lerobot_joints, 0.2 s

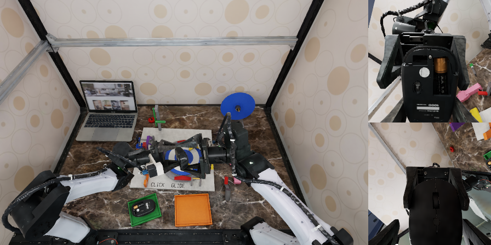R joints 28 60 54 -18 -56 100, 195 -52 311, 6 97 -23, -54 -16 -83, 84. L joints -39 85 37 62 48 46, 222 -37 284, 4 -99 15, -56 -15 -82, 59. Camera -135 -54 879, 65 0 -76, -1 -100 0
{"right_j1.pos": 27.7, "right_j2.pos": 60.1, "right_j3.pos": 54.1, "right_j4.pos": -18.1, "right_j5.pos": -56.1, "right_j6.pos": 100.4, "right_grip.pos": 90, "left_j1.pos": -38.9, "left_j2.pos": 85.4, "left_j3.pos": 37.1, "left_j4.pos": 61.9, "left_j5.pos": 48.0, "left_j6.pos": 45.7, "left_grip.pos": 63}

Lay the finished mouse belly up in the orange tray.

{"right_j1.pos": 15.3, "right_j2.pos": 59.3, "right_j3.pos": 59.1, "right_j4.pos": -37.7, "right_j5.pos": -65.8, "right_j6.pos": 86.0, "right_grip.pos": 48, "left_j1.pos": -40.2, "left_j2.pos": 82.5, "left_j3.pos": 36.8, "left_j4.pos": 53.8, "left_j5.pos": 45.0, "left_j6.pos": 47.4, "left_grip.pos": 20}
